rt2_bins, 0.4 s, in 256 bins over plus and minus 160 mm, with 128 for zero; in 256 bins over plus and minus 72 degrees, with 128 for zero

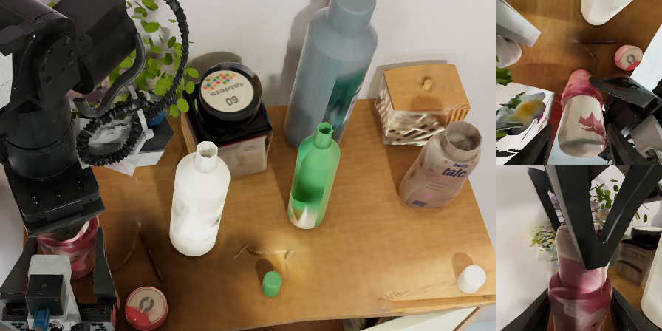R 256 231 71, 93 31 19, 32 -95 -1, 61. L 264 238 132, -1 3 -100, -74 -68 -1, 62. Camera -9 13 759, 51 9 -85, 29 -95 8

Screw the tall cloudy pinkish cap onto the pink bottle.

0 128 128 128 128 128 128 136 129 125 130 127 128 128 117
